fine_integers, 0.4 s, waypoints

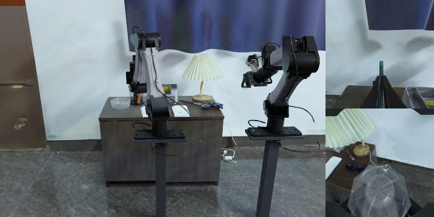R 285 -207 313, 78 21 -59, 26 -97 -1, 60. L 474 336 333, 100 1 4, 1 -100 0, 8. Camera -1026 257 691, 94 -4 -35, -4 -100 -1
28496,-20715,31334,-26727,-3387,-13494,5962,47367,33552,33300,-21706,-104,-22597,822

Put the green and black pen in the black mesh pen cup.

28560,-20659,31354,-26747,-3370,-13500,4892,46759,33377,31500,-21943,-276,-22232,2162
